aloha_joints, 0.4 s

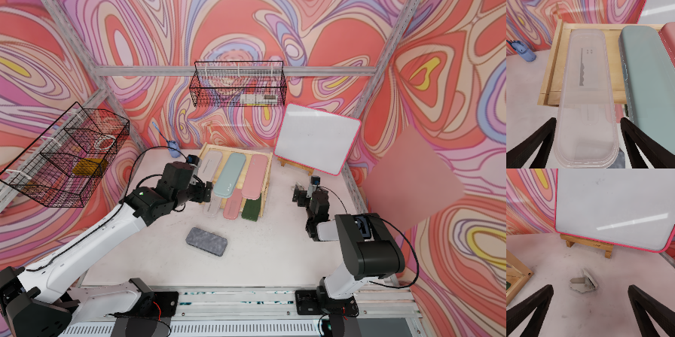R joints 2 97 25 53 6 3, 412 -302 85, 94 -5 -32, -6 -100 -2, 93. L joints -34 75 68 -37 -15 -15, 337 132 231, 72 -17 -67, -22 -97 1, 86. Camera -50 -59 795, 63 0 -77, -1 -100 0
[-0.598, 1.317, 1.190, -0.639, -0.270, -0.253, 0.93, 0.039, 1.699, 0.433, 0.928, 0.097, 0.052, 1.00]

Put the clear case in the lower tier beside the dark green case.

[-0.597, 1.317, 1.189, -0.639, -0.270, -0.250, 0.31, 0.026, 1.520, 0.448, 0.591, -0.114, -0.032, 1.00]
